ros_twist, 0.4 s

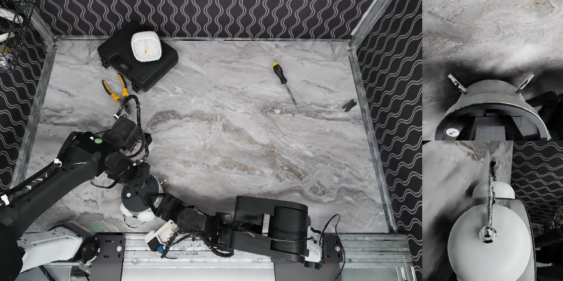R 130 127 47, 44 84 -31, 11 29 95, 53. L 183 158 73, -6 -25 -97, -30 -92 26, 30. Camera 0 -28 852, 37 -1 -93, 0 -100 1

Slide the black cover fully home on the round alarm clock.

right_twist: {linear: {x: 0.000, y: 0.000, z: 0.034}, angular: {x: 0.00, y: 0.00, z: -0.01}}
right_gripper: {position: 0.013}
left_twist: {linear: {x: 0.006, y: 0.017, z: 0.060}, angular: {x: 0.00, y: 0.00, z: 0.02}}
left_gripper: {position: 0.030}
